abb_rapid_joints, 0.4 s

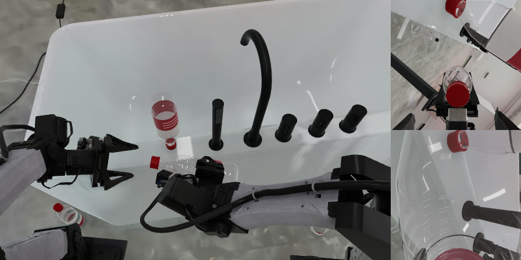R joints 74 104 55 -12 50 -22, 226 24 643, 82 10 -56, 57 -18 80, 60. L joints 13 66 30 -38 63 -46, 214 205 690, 32 -84 -44, 59 -19 79, 73. Camera -84 -4 1285, 56 8 -83, 9 -100 -4
T_ROB_R: MoveAbsJ [74.4,104.2,55.3,-11.9,50.2,-22.2], vmax, fine, tool0;
T_ROB_R: g_MoveTo 59.6;
T_ROB_L: MoveAbsJ [13.2,66.3,29.7,-38.5,63.1,-45.7], vmax, fine, tool0;
T_ROB_L: g_MoveTo 73.1;

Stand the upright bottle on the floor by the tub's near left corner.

T_ROB_R: MoveAbsJ [74.5,106.5,56.0,-12.8,51.3,-21.1], vmax, fine, tool0;
T_ROB_R: g_MoveTo 49.2;
T_ROB_L: MoveAbsJ [12.9,66.7,29.4,-38.7,64.2,-45.9], vmax, fine, tool0;
T_ROB_L: g_MoveTo 73.4;
